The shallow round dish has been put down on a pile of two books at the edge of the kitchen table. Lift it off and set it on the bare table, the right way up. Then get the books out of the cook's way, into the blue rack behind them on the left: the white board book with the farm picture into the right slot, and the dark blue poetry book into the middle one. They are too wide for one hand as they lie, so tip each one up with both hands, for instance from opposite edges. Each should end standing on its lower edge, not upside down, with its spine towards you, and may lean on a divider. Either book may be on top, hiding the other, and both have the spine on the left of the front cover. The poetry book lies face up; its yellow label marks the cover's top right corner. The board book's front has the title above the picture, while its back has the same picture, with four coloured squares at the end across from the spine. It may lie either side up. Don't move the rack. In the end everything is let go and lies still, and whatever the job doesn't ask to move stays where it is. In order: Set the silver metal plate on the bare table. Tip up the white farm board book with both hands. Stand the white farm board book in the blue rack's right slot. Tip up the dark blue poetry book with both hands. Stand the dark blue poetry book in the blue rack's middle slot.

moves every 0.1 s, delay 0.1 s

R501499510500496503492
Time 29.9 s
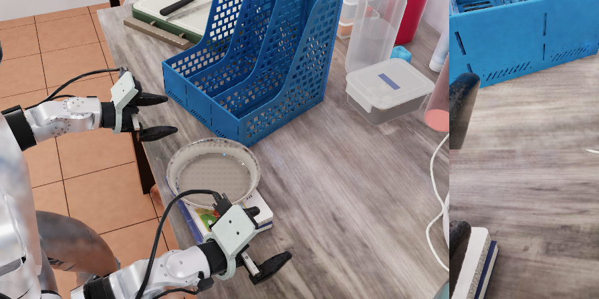C546 R516660358581524554553510416078e440648313 L471659426591527531531504405078e391642387

R502499521501492507492
R502500528501489510487
R500503527500489512491
R498503525499489512487
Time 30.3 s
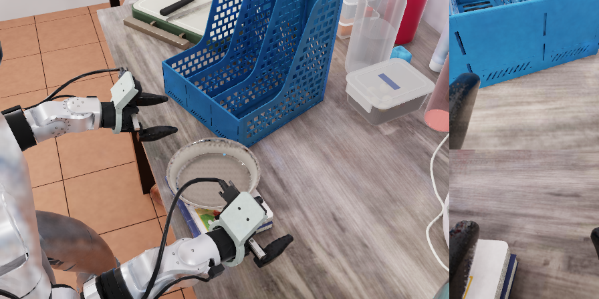C546 R517659364574528561560514421066e445648315 L471659426591527531531504405078e391642387

R497503524499490512490
R495502523499490513487
R494502521498489513491
R492501518497489514487
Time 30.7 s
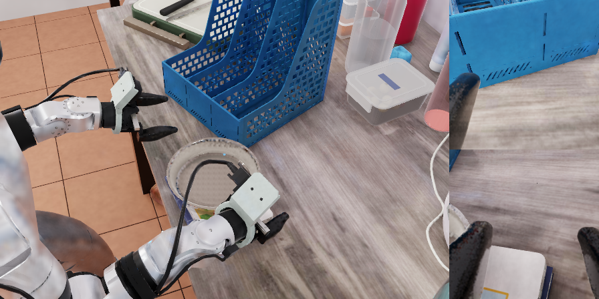C546 R517659373562538569566521428050e452646319 L471659426591527531531504405078e391642387

R491500516497490514491
R488499513497490515491
R489498509497491514495
R491499505498493510500
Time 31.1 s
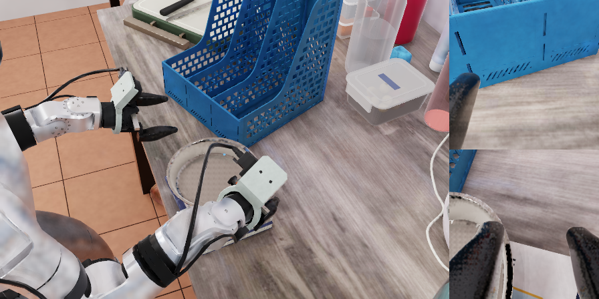C546 R514658378547549574571529436037e459642322 L471659426591527531531504405078e391642387

R492498503498494510500
R493497502498494510500
R493495502498494511500
R492496502497494513500
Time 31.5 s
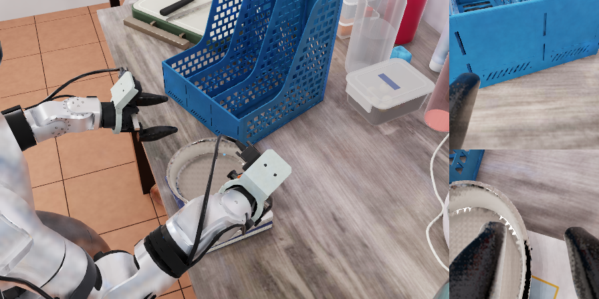C546 R511657379535556575572535440036e464639323 L471659426591527531531504405078e391642387

R491495502497494516500
R493496501498496512500
R495499500499498507500
R498498500
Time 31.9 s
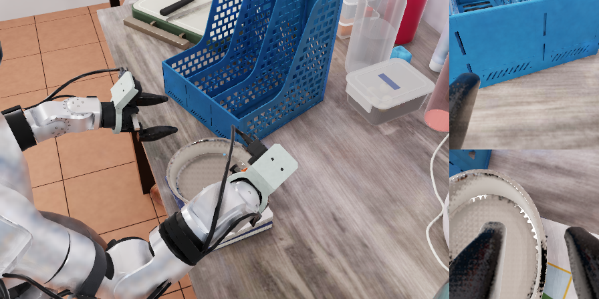C546 R509657379523563574570542442036e468635325 L471659426591527531531504405078e391642387

R500496501
R501496502
R501495502
R501496501
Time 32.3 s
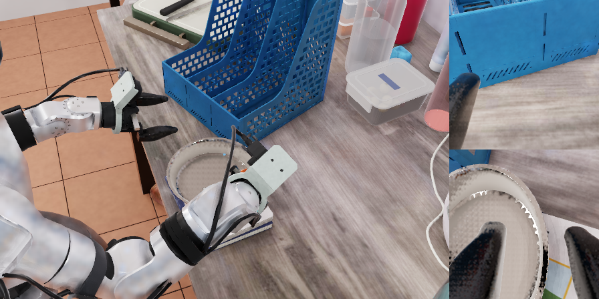C546 R508657379522564574569543442036e468635325 L471659426591527531531504405078e391642387

R501497501
hold
hold
hold
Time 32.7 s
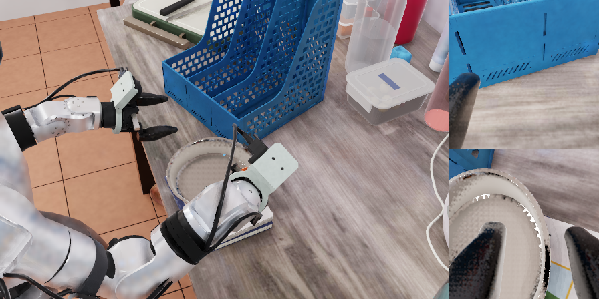C546 R509656379522563574569544443036e469635326 L471659426591527531531504405078e391642387

hold
R500508502
R500516505
R500522507
R499525507
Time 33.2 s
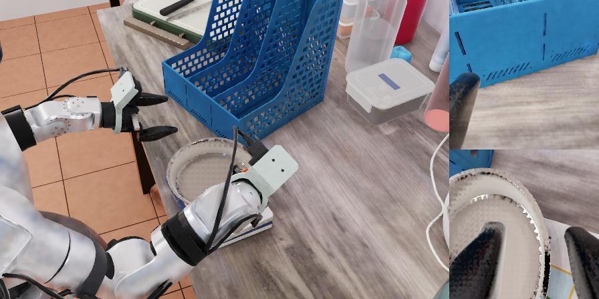C546 R509658381522562575569544443036e468635325 L471659426591527531531504405078e391642387

R498518505499500500465
R499510502499500500465
R499505500499500500479
R500504498499501500495
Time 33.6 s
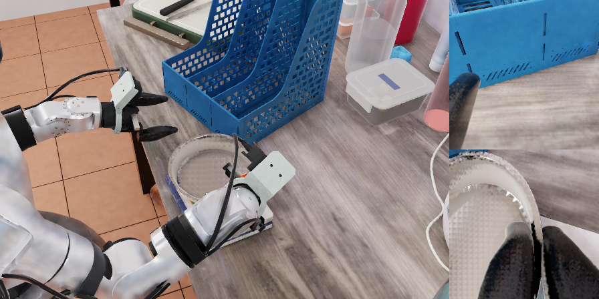C546 R509663382521562576569545444007e467636326 L471659426591527531531504405078e391642387

R499504498499501500495
R499504498499500500495
R501491495499501500495
R503478493499502501495
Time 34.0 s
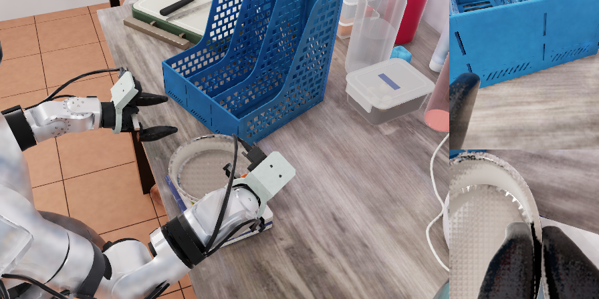C546 R509663382522562575569544443007e467636326 L471659426591527531531504405078e391642387

R513478482499508500495
R522481476502513499495
R527490469502518499495
R528495467502519500495
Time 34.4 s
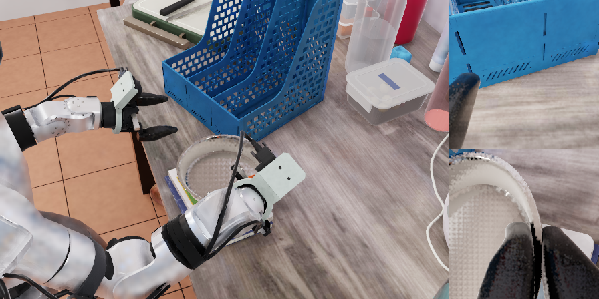C546 R513658376529564571562543435007e468636325 L471659426591527531531504405078e391642387

R521497475501515499495
R522498475501515499495
R524499471501516499495e501501490
R521498476501514499495e502500490
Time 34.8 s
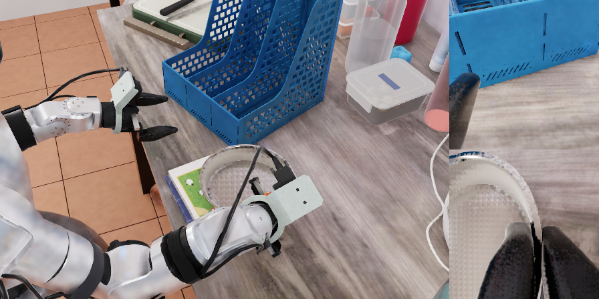C546 R521658366543564563548543424007e467636324 L471659426591527531531504405078e391642387

R521497477502514499495
R522497477503515499495
R521498477502513499495
R522498474501514499495
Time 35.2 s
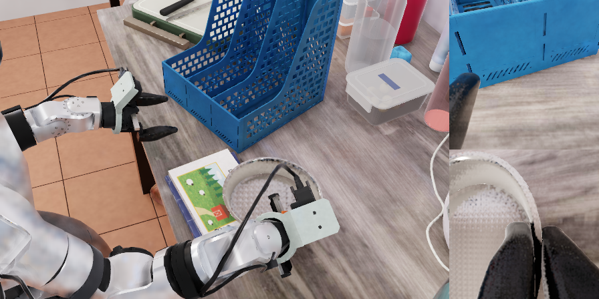C546 R528659357553564555534543417007e468636322 L471659426591527531531504405078e391642387

R524499470500516499495
R522497475500514498495
R524496474501515498495
R526496472501516498495
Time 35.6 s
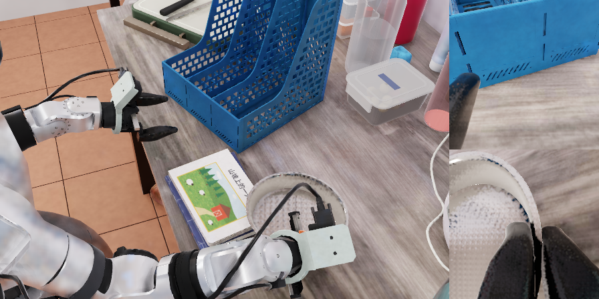C546 R534660348561565545519543412007e469636321 L471659426591527531531504405078e391642387

R523496475501514498495
R523499475500514498495
R523501475500514498495
R519499479500512497495
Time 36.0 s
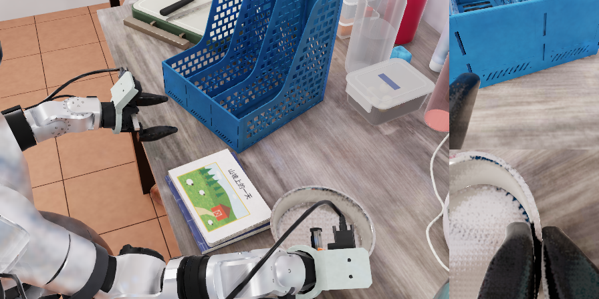C546 R541661339568565534504543410007e470634320 L471659426591527531531504405078e391642387

R514505485500508497495
R512509489500505497495
R510512491500504498495
R508510493500502498495
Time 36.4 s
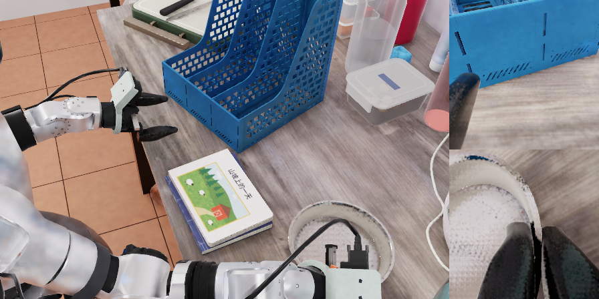C546 R545665334572564527495543410007e471633320 L471659426591527531531504405078e391642387

R506508497
R505506497
R504505498
R504504498
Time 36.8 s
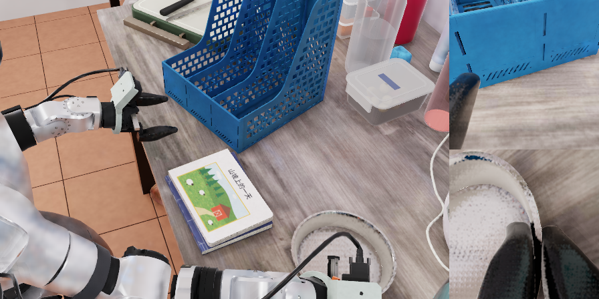C546 R546669333572564526494544410007e472633319 L471659426591527531531504405078e391642387

R504504497
R503506497
R501506497
R500506498
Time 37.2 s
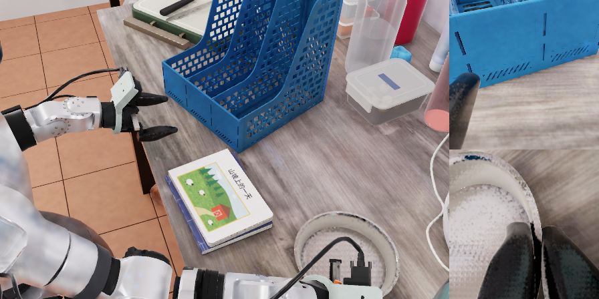C546 R548670333574561527495546411007e472632318 L471659426591527531531504405078e391642387

R498505498
R498505498498500502495
R497505499498500502495
R497505498498500502495
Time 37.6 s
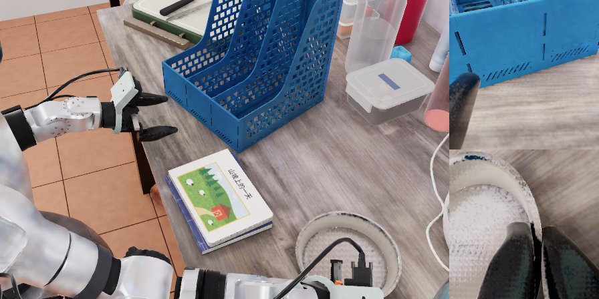C546 R548670333575561528495546411007e472632318 L471659426591527531531504405078e391642387

R497505499
R497504499
R497504499
R497504499498500502531 L498497496495503500500
R498504498499500501531 L496495493490505500500
R499501500500500500523 L495492490487506502500
